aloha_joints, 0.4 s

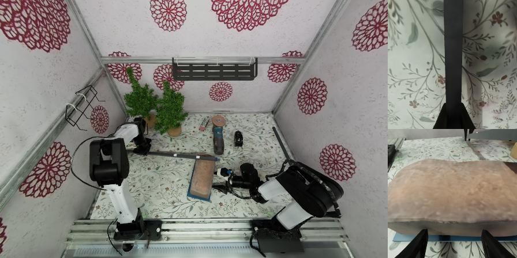R joints 30 98 13 53 -41 -21, 210 -53 49, 22 90 -39, 97 -24 -1, 69. L joints 5 116 83 -57 0 -72, 375 340 47, 2 1 -100, 97 -24 1, 14. Camera -56 59 795, 63 0 -77, -1 -100 0
[0.095, 2.021, 1.450, -0.991, -0.006, -1.257, 0.15, 0.526, 1.716, 0.225, 0.924, -0.717, -0.360, 0.73]

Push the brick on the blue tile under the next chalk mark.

[0.095, 2.021, 1.449, -0.991, -0.007, -1.257, 0.00, 0.583, 1.758, 0.284, 0.929, -0.667, -0.330, 0.74]
